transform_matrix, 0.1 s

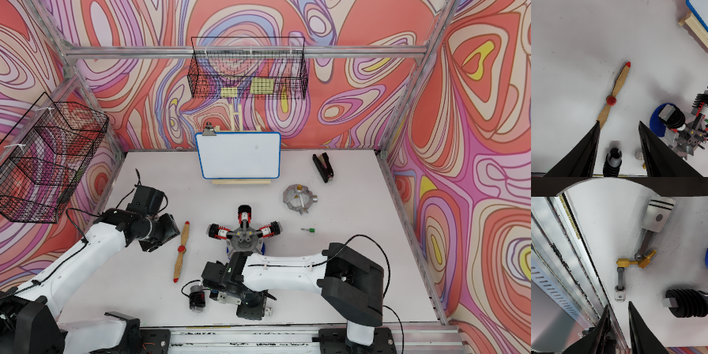R 87 -37 59, -3 -14 -99, 99 -16 0, 22. L 271 232 125, 36 -10 -93, 45 -85 27, 48. Camera -124 -58 881, 64 0 -77, -1 -100 0
right matrix: 0.162 0.986 -0.028 0.087 0.976 -0.164 -0.142 -0.037 -0.144 -0.004 -0.989 0.059; gripper: 0.022
left matrix: 0.817 0.449 0.362 0.271 0.513 -0.852 -0.101 0.232 0.263 0.268 -0.927 0.125; gripper: 0.048

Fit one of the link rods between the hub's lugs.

right matrix: 0.165 0.986 -0.027 0.089 0.976 -0.167 -0.140 -0.035 -0.143 -0.004 -0.990 0.053
